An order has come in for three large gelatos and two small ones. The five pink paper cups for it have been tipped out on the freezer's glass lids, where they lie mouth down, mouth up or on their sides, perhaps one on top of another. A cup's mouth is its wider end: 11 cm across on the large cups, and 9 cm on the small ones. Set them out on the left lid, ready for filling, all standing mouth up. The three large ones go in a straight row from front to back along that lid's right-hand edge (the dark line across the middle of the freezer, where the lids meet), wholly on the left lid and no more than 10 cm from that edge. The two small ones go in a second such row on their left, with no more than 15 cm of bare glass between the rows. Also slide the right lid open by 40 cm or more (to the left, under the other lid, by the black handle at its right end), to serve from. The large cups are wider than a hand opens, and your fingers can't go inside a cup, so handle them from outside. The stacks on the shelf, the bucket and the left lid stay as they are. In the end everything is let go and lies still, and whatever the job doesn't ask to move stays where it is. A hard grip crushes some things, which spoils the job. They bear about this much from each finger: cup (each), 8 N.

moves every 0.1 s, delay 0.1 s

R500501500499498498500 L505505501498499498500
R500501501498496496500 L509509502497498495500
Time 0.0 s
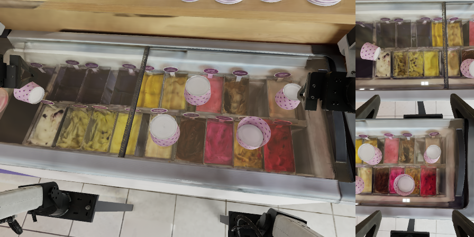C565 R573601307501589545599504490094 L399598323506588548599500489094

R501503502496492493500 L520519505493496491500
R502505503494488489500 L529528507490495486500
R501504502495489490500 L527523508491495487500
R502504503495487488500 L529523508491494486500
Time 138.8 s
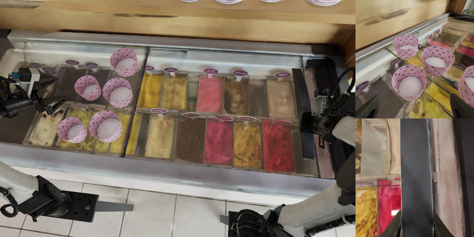C565 R604679326513587548599495484036 L392649346577531556558501419093

R429498508501497507500
R432498508501496507500
R432498508502496507500
R432498509502496507500
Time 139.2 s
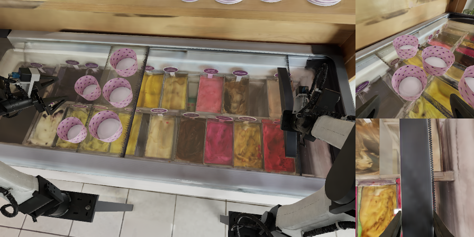C565 R590679327512587547598495484036 L392649346577531556558501419093

R435498508502496507500
R433498509502496506500
R432497509503496506500
R435497509503496506500
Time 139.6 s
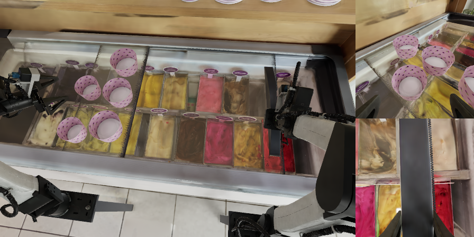C565 R576679329512588546598495483036 L392649346577531556558501419093

R435497509503496506500
R435497509503496506500
R438497509503496506500
R437497510503496506500
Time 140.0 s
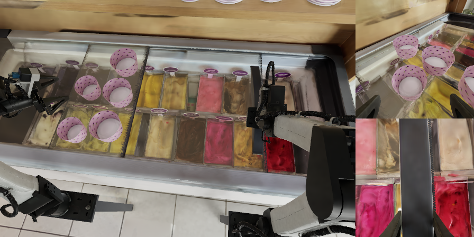C565 R562679330513587547598494484036 L392649346577531556558501419093

R436497510503496507500
R438497510502497507500
R436497511502497507500
R434497511502497507500
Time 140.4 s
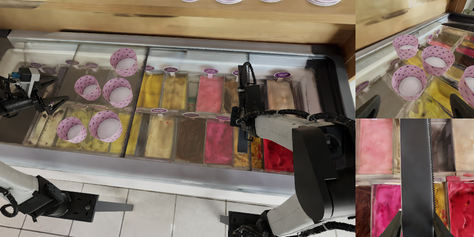C565 R550679331513587547599494484036 L392649346577531556558501419093

R436496511502497507500
R436496511502497507500
R435496512502497507500
R438496512502497507500
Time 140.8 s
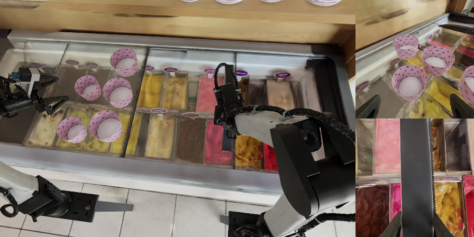C565 R536679333513587547599494484036 L392649346577531556558501419093

R440496512503497507500
R445496511503496507500
R453496511503496507500
R461496510503496507500
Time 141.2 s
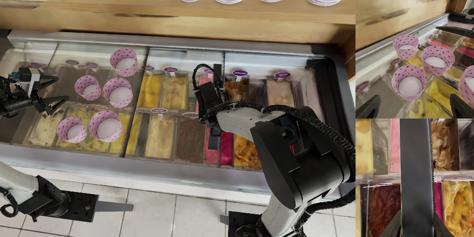C565 R526679334513588547598494484036 L392649346577531556558501419093

R466496510503496507500
R476496509503496507500
R482496508503496507500
R485496508503496507500
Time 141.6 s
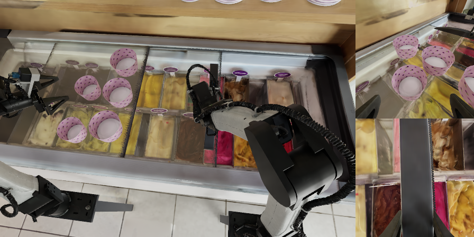C565 R524679334513588546598494484036 L392649346577531556558501419093

R487496507503496507500
R490496507503496507500
R493496506503496507500
R493496506503496507500
R495497505503495506500
R497496505503496506500
R497496505503496506500
R497496505503497506500
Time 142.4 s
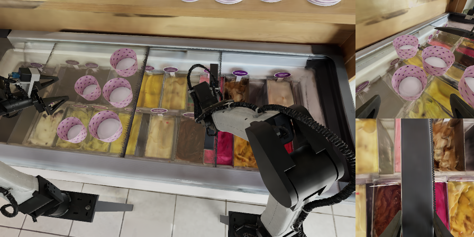C565 R524679334511588547599495485036 L392649346577531556558501419093

R497497505503497506500
R497496505503497505500
R497496505503498505500
R497496505502498505500
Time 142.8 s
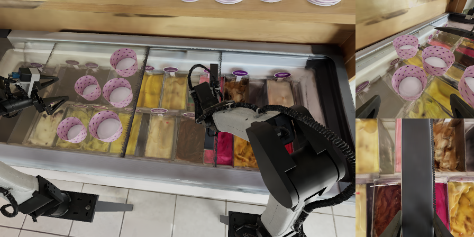C565 R524679334511587547599495486036 L392649346577531556558501419093

R497497505502498505500
R497496505502498505500
R497496505503498505500
R497496505503498505500
R497497505502498505500
R497496505502498505500
R497496505502498505500
R497496505503498505521
R497496505503498505521
R498496504502499504513
R498496501501499503500
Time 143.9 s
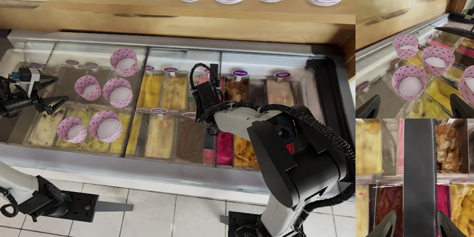C565 R523680336507587549599499487056 L392649346577531556558501419093

R498496499
R500496499
R501491499
R501484501
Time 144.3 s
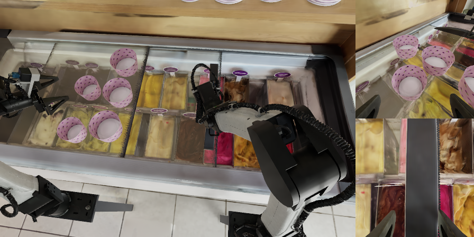C565 R523680335505587548599501488056 L392649346577531556558501419093

R501471498
R503462495
R505451486
R507444479
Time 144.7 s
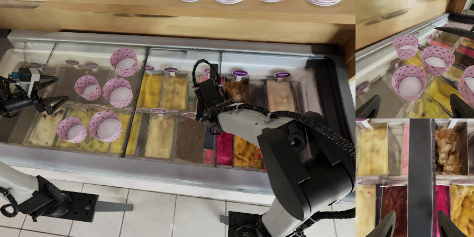C565 R523671335504586551599502489056 L392649346577531556558501419093

R509442471498501498500
R510445465497501498500
R509459468495501497500
R507471472495501497500
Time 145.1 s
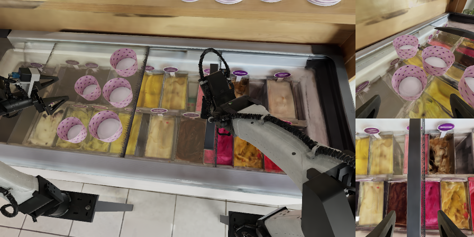C565 R526652328502585553599504489056 L392649346577531556558501419093

R505485481495502497500
R503493487496502497500
R501494493497502497500
R500493496498502498500
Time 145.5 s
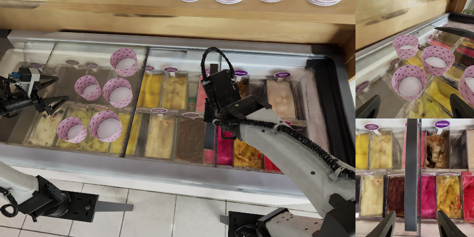C565 R527651323504587550599502489056 L392649346577531556558501419093

R500492498
R500493499
R500495499
R502498499
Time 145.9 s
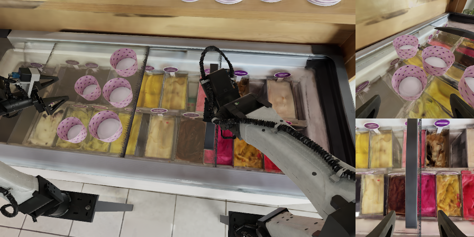C565 R526649323504587549599502489056 L392649346577531556558501419093

R503499499
R503499500
hold
hold
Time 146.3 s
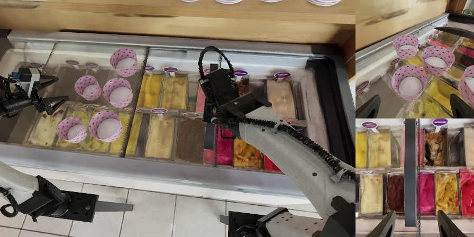C565 R527649323506587549599501487056 L392649346577531556558501419093

hold
hold
hold
hold
